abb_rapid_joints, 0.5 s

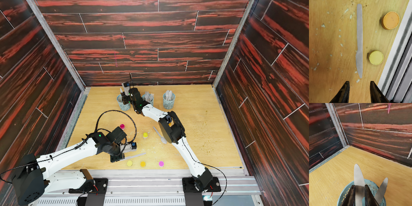R joints 39 147 121 12 -5 9, 548 168 154, 69 68 -24, 66 -73 -17, 15. L joints -46 71 43 -51 7 29, 143 131 71, 4 -22 -98, -97 -25 1, 31. Camera -114 -63 881, 62 1 -78, -1 -100 -1
T_ROB_R: MoveAbsJ [39.3,146.5,120.8,12.5,-4.8,8.8], vmax, fine, tool0;
T_ROB_R: g_MoveTo 14.9;
T_ROB_L: MoveAbsJ [-45.6,70.9,42.9,-50.7,6.7,29.4], vmax, fine, tool0;
T_ROB_L: g_MoveTo 31.2;

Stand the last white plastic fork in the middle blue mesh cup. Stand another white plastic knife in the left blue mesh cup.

T_ROB_R: MoveAbsJ [39.9,148.6,121.4,16.1,-2.6,9.5], vmax, fine, tool0;
T_ROB_R: g_MoveTo 10.2;
T_ROB_L: g_MoveTo 30.8;
